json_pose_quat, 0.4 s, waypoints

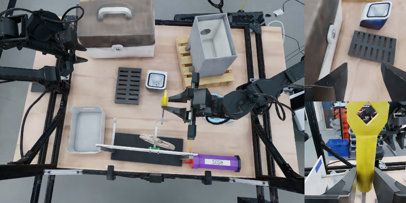R -152 -18 366, 7 99 -14, 100 -7 -3, 18. L 45 277 253, 16 -62 -77, -97 -24 -1, 39. Camera -307 12 942, 27 2 -96, 5 -100 0
{"right": {"position": [-0.152, -0.018, 0.366], "rotation": [0.455, -0.558, -0.506, -0.474], "gripper": 0.018}, "left": {"position": [0.045, 0.277, 0.253], "rotation": [0.207, 0.740, -0.582, 0.268], "gripper": 0.039}}

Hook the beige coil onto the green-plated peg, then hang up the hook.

{"right": {"position": [-0.161, -0.027, 0.336], "rotation": [0.510, -0.425, -0.650, -0.370], "gripper": 0.000}, "left": {"rotation": [0.208, 0.739, -0.582, 0.268], "gripper": 0.040}}
